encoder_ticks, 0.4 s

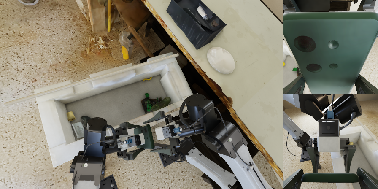R joints 14 53 64 -61 -56 -44, 160 -47 499, 14 89 -43, 99 -17 -3, 92. L joints -27 68 49 -33 65 48, 163 -25 424, -18 -93 -33, -98 19 1, 82. Camera 203 69 993, 20 -28 -94, -38 -91 19
2209,2656,2774,1353,1411,1552,92,1737,2822,2606,1677,2792,2596,82

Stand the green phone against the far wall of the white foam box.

2230,2639,2722,1409,1433,1582,92,1737,2822,2606,1677,2792,2596,70
